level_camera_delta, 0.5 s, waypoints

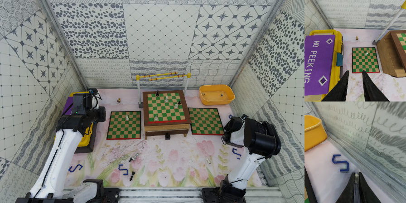R 558 853 488, 63 50 59, 68 0 -73, 8. L -255 609 429, 0 71 71, 100 0 -1, 29. Camera 879, 1 78 63, 100 -1 0

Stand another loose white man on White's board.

R442435466489499503492 L500500501500499500501
